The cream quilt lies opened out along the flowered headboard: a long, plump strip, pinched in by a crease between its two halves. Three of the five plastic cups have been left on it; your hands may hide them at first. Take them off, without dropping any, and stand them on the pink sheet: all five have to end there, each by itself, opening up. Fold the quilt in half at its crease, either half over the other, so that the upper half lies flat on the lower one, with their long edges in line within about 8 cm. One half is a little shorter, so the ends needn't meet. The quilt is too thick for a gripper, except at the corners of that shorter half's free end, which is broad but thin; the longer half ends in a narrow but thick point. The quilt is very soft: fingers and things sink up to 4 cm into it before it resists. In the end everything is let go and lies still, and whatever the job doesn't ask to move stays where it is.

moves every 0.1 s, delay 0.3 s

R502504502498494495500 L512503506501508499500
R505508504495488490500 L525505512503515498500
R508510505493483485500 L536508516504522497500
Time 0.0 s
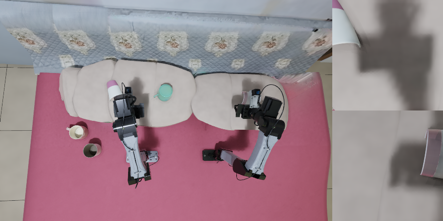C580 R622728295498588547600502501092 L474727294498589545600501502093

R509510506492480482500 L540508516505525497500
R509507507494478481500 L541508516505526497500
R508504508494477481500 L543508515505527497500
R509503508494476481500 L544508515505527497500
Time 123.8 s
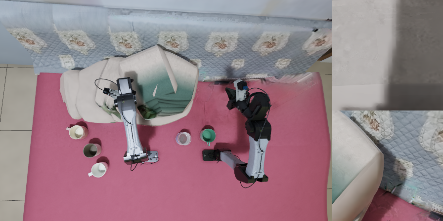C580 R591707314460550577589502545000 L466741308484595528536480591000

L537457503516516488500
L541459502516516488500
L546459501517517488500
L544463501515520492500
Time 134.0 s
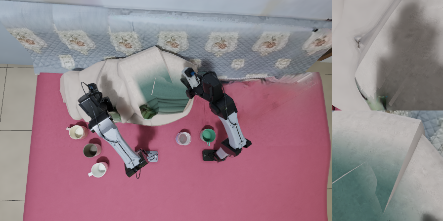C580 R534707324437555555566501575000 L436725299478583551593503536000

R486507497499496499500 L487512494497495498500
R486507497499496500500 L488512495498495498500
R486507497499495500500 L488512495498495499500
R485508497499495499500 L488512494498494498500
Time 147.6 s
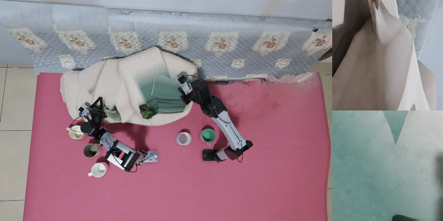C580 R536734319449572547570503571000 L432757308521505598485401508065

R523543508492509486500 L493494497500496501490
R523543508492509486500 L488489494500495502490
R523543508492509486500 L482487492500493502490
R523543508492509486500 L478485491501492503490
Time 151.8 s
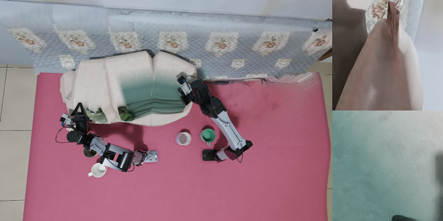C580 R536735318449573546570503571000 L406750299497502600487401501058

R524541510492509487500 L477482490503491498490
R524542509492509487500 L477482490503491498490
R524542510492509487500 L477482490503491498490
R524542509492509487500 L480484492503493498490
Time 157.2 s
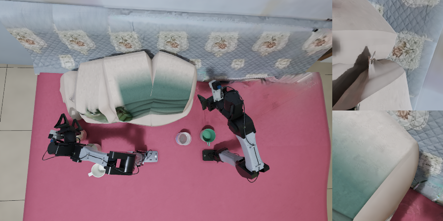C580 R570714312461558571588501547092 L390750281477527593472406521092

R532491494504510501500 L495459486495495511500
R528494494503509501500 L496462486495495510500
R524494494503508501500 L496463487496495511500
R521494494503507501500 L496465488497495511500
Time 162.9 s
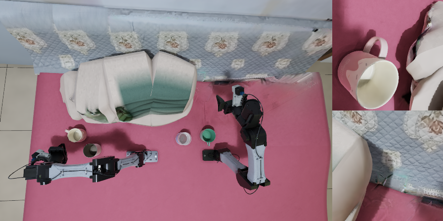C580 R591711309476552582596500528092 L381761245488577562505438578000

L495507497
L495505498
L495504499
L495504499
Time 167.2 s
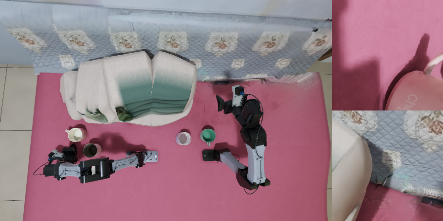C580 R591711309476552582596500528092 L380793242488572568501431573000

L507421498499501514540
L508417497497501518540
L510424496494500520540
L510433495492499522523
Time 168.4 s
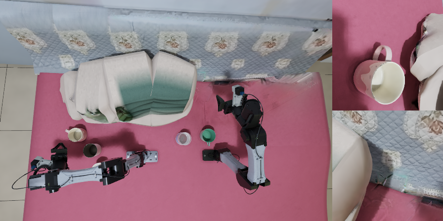C580 R591711309476552582596500528092 L383753238472573562517440578092

L503496501
L502498501
hold
hold
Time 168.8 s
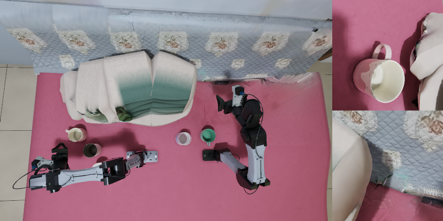C580 R591711309476552582596500528092 L384753238471573562517440578092

hold
hold
hold
hold
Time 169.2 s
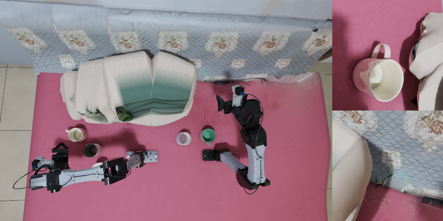C580 R591711309476552582596500528092 L384752238471573562517440578092

hold
hold
hold
hold
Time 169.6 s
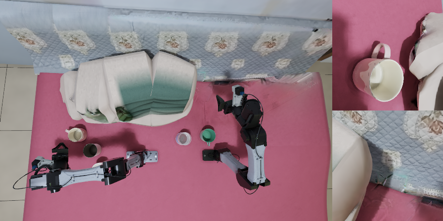C580 R591711309476552582596500528092 L384752238471573562517440578092

hold
hold
hold
hold
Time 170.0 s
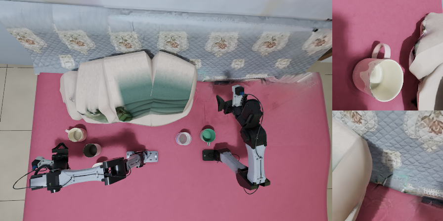C580 R591711309476552582596500528092 L384752238471573562517440578092

done
